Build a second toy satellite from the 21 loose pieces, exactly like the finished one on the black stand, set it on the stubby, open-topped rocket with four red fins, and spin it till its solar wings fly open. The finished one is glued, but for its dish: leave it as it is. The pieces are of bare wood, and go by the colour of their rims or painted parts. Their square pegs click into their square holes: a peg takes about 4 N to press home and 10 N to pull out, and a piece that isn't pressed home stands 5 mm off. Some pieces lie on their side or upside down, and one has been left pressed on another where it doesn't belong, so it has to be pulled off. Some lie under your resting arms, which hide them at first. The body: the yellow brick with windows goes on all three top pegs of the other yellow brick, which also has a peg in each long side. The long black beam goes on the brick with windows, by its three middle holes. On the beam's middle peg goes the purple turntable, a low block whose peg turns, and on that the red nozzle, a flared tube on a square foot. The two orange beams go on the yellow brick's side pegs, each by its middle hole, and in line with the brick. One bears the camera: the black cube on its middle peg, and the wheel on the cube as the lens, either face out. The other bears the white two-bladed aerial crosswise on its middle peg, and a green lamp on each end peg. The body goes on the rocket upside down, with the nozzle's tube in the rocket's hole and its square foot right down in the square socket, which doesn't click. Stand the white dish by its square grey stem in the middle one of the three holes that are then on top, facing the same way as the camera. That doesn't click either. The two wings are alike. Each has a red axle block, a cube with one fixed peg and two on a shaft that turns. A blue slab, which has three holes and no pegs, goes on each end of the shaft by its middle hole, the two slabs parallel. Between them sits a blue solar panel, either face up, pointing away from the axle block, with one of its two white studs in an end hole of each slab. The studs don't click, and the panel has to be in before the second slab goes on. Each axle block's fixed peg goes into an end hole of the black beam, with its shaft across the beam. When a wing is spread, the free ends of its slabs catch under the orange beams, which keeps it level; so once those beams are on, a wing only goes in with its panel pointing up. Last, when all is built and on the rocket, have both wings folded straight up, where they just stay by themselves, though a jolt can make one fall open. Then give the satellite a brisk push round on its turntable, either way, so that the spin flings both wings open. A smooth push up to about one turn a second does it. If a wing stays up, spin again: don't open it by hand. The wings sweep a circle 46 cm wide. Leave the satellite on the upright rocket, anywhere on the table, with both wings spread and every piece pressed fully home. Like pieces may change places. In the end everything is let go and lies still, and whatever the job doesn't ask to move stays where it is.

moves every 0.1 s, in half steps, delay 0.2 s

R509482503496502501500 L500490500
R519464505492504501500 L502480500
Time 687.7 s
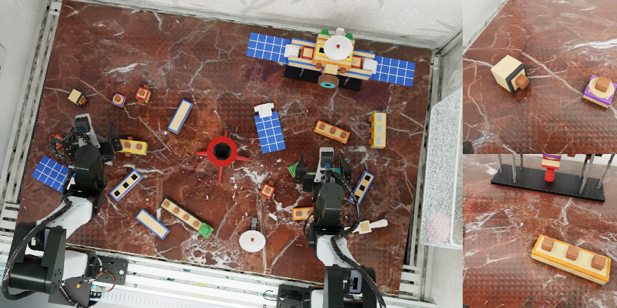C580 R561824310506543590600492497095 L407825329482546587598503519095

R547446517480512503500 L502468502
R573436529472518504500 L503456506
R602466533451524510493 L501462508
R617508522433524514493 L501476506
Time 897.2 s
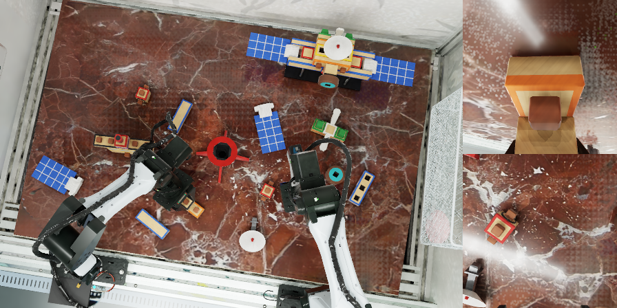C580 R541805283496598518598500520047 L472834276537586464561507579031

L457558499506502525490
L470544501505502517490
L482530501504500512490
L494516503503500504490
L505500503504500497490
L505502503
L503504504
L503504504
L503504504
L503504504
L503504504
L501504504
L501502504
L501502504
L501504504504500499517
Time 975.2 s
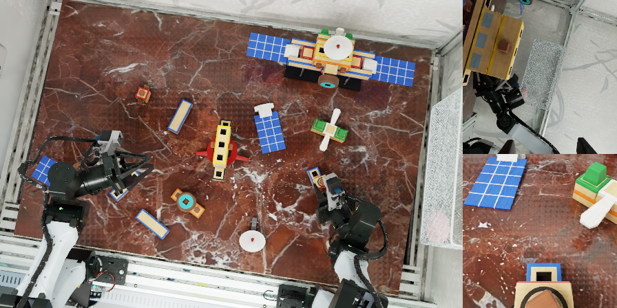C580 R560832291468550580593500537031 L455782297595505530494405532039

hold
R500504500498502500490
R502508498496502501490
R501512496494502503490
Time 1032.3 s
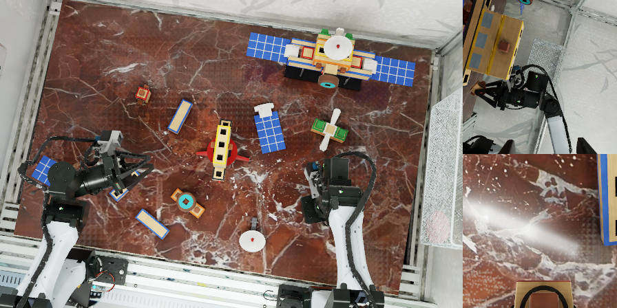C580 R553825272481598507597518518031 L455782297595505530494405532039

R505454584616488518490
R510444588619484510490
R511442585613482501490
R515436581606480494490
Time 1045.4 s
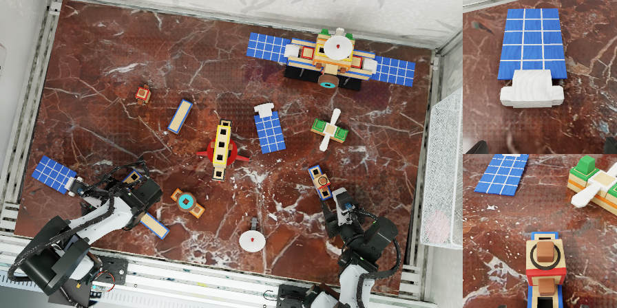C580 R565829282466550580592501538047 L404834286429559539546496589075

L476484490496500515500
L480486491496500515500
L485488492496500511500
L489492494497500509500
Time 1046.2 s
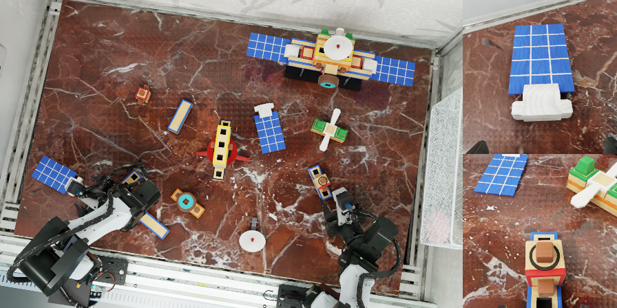C580 R565828282466550580592500538047 L401832285425554539547500588075

hold
hold
hold
hold
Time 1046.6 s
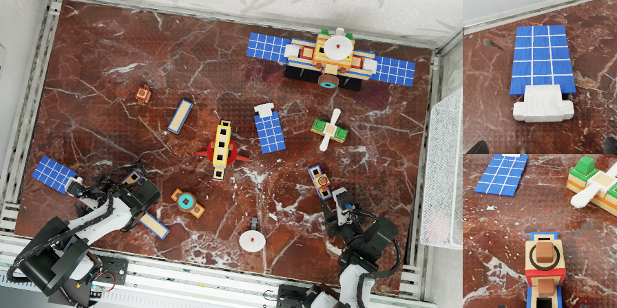C580 R565828282466550580592500538047 L401832285425554539546500589075

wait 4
L494506503
L487510508499500496500
L480514513
L479516521
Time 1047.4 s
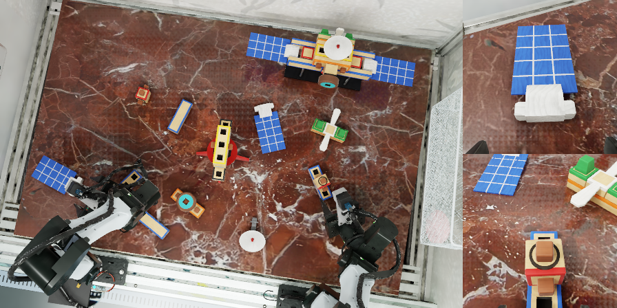C580 R565829282467550580592500538047 L400833285425554538546501589075

L484514527503504495500
L487512530505504495500
L489510532508506497500
L489508534508506497500
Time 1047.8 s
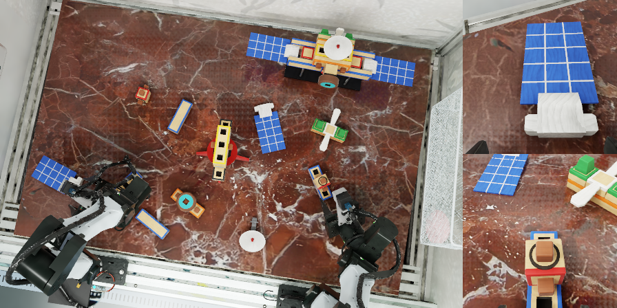C580 R565829282467550580592500538047 L395836285425556534543503590075

L489508534508506499500
L489506534508506499500
L491504532508506499500
L492502530508506501500
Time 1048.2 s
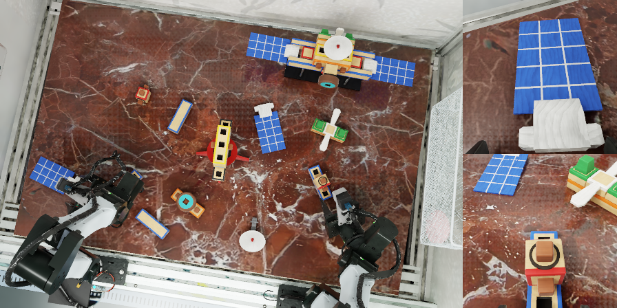C580 R565829282467550580592500538047 L392839287425557534543503590075

L498498527508506501500
L501498522508504499500
L503498518506504499496
L504496514
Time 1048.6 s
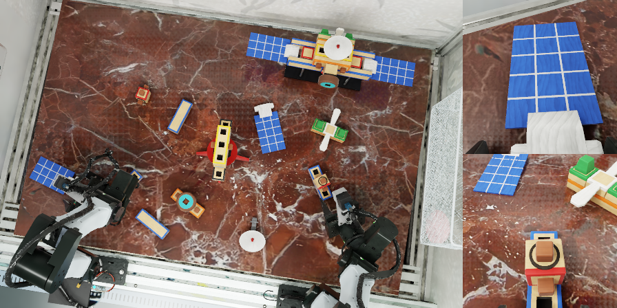C580 R565829282467550580592500538047 L391840289425556536545502589075

L504496512
L502496510
L502496510
L501496508
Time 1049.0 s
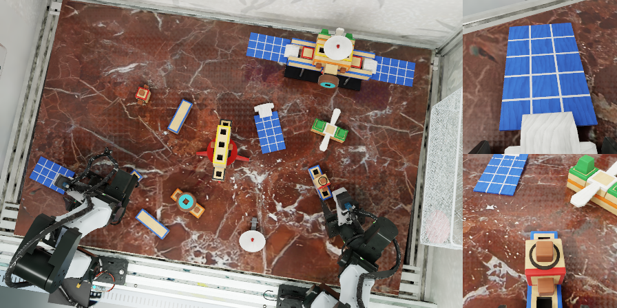C580 R565829282467550580592501538047 L391840290426556537546501589072

L501496504504500499492
L500496502502500500492
L500496502502500500495
hold
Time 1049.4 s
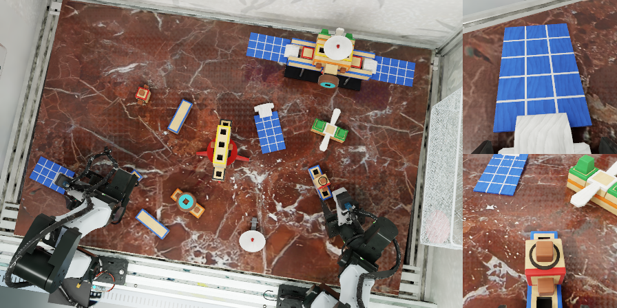C580 R565829282467550580592501538047 L391840290426556538546500589065

hold
hold
L498500500500498500460
L498500500500500500460
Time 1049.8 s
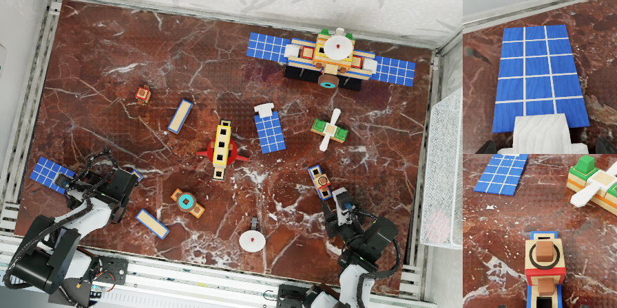C580 R565829282467550580592501538047 L391840290426556539546499589064

L500500500500500500460
L500500500500500500460
L500500500500500500460
hold
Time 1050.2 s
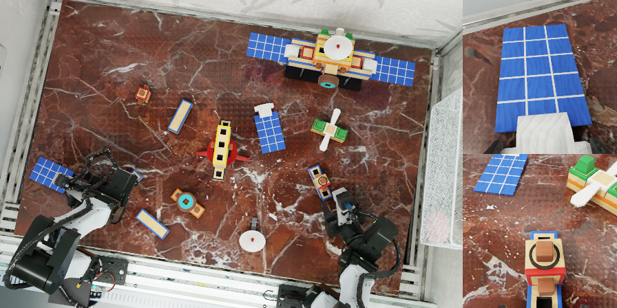C580 R565829282467550580592501538047 L391840290426555538546500589055

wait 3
R484484504490502512500 L510474502501504496490
R471470507479506521500 L519446507503506491490
R446450504463510538500 L540422496501520484490
R435438500451516548500 L560416483497532478490
R422442490436522556500 L588428454485552470490
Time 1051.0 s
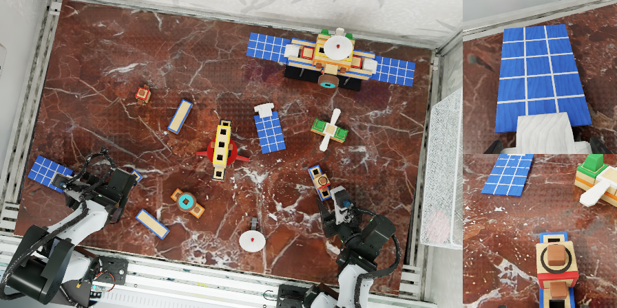C580 R561825283463552577592510538047 L393832292429556543547492588055

R414450479420528559500 L606442437474566466490
R409458472409532555496 L622450424468576462490
R410460469402536550500 L627452420462580461490
R410458469399542540495 L633452417460580462490
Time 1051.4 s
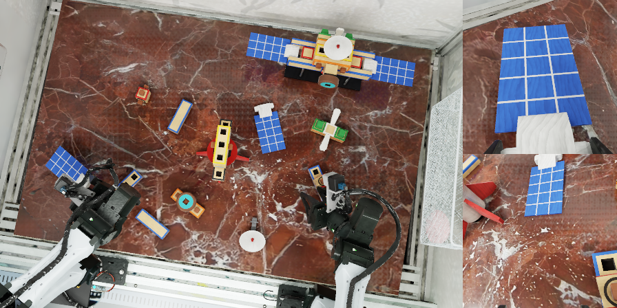C580 R547814284452562562587542526046 L410818287459565564571479568055

R410456469398546532500 L637448416457578460490
R408448468400550520500 L647450415457576460490
R410442469402554509500 L655446417457572460490
R412440467407560498500 L661442416459570458490
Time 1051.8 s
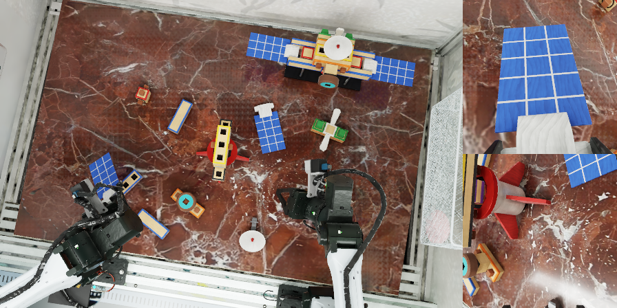C580 R529805283446576537579561491041 L431808277500578562587469538055

R416438465409564490500 L663436416459568458490
R429448462423562484495 L667430415462566453490
R442456464432560478500 L671420415464566449490
R466480465448550480500 L672418419467562446490
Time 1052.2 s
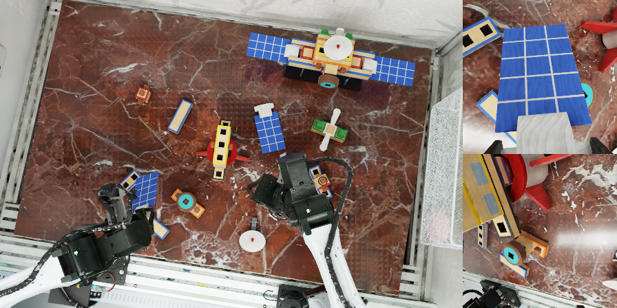C580 R510793281451586515572549452039 L452799267532585542590459516055

R483496470463538481500 L670416423469560444490
R502508475476526486500 L650442446477548443490
R508506487486516488500 L627464468483538442490
R505504493495510491500 L597488497494522438490
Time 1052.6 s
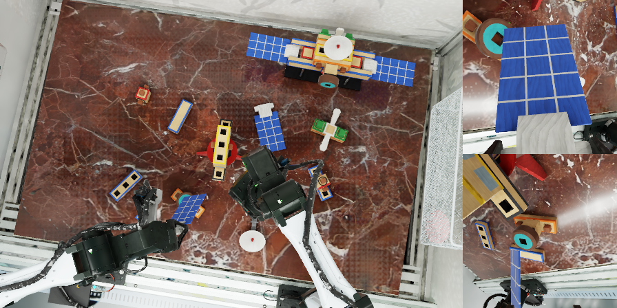C580 R504791278459591504564532430037 L474792258555581519582443502055

R503504495499504494500 L576510521500510437490
R503502495 L564516537508504434490
R504502497 L566504546513502429490
R506500499 L570492550519502426490
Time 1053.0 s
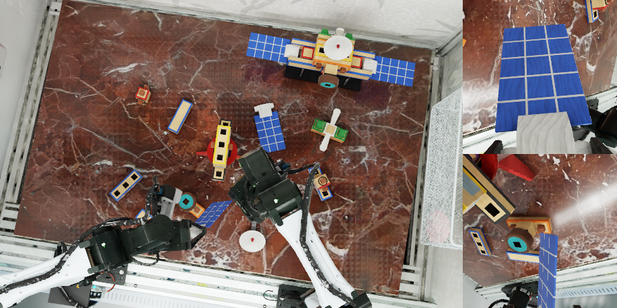C580 R504792277461592503562529427037 L481802260570570515571429502055

R506500499 L570484550523504424490
R506500499 L568474544523506430490
R506500499 L563462539524506434490
R504500497 L554436524522508444490
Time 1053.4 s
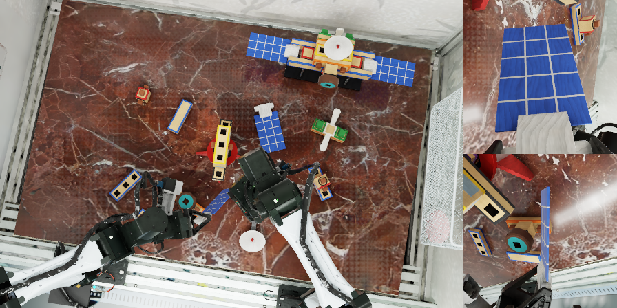C580 R504792277461592504562529427037 L484815268581554522555417502055

R504498497 L544422511517510453490
R502498498 L535422501512510462490
R502498498 L526440496508510472490
R501498496 L521456493505510479490
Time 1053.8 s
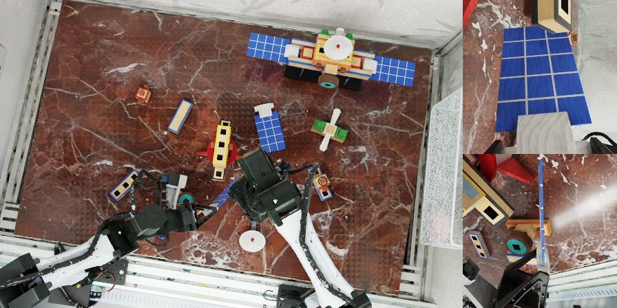C580 R504793277463593504562528427037 L489812272588539526542409495055

R501498496 L517464491503510483490
L515470492502508486490
L511480494502506490490
L506488497501504494490
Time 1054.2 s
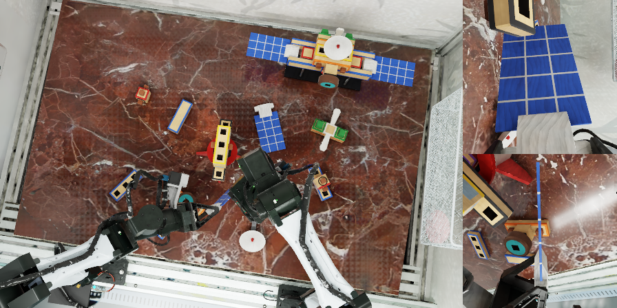C580 R504793277463593504562528427037 L491808271591533524536407493055

L504494499
hold
hold
hold
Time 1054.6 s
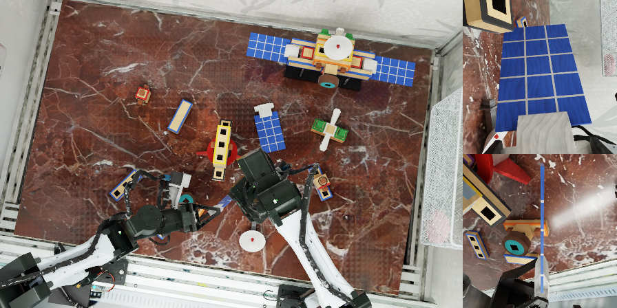C580 R504793277463593504562528427037 L492807271593530522533406492055

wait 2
R496508503500500500500
R492518503498500498500
R486532504
R483544507
R481552511
R480550515
